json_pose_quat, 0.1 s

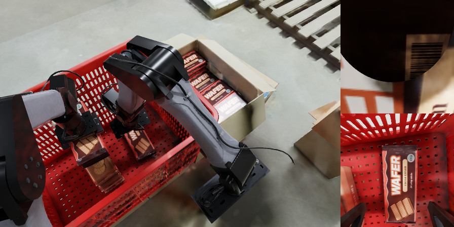R 398 -103 142, 31 -3 -95, -14 -99 -1, 91. L 388 50 268, 13 -1 -99, -12 -99 -1, 76. Camera -6 2 911, 40 -30 -87, -60 -80 0
{"right": {"position": [0.398, -0.103, 0.142], "rotation": [0.007, 0.985, -0.068, 0.156], "gripper": 0.091}, "left": {"position": [0.388, 0.050, 0.268], "rotation": [0.001, 0.996, -0.059, 0.068], "gripper": 0.076}}

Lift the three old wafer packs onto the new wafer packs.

{"right": {"position": [0.390, -0.127, 0.216], "rotation": [0.015, 0.988, -0.067, 0.138], "gripper": 0.092}, "left": {"position": [0.387, 0.051, 0.268], "gripper": 0.072}}
